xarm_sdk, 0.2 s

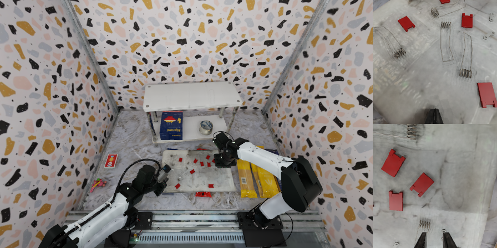R 252 -144 80, 15 7 -99, 6 -100 -6, 18. L 179 147 59, 47 -55 -69, -75 -66 1, 0. Camera -127 57 864, 65 -2 -76, -1 -100 1
right.set_servo_cartesian([252.1, -144.3, 80.2, -176.6, -8.6, 3.0])
right.set_gripper_position(162)
left.set_servo_cartesian([179.2, 147.3, 58.8, 179.5, -46.5, -48.7])
left.set_gripper_position(0)

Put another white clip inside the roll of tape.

right.set_servo_cartesian([236.2, -150.9, 76.4, -176.9, -4.8, 2.5])
right.set_gripper_position(171)
left.set_servo_cartesian([178.2, 148.0, 57.1, 179.8, -45.7, -48.4])
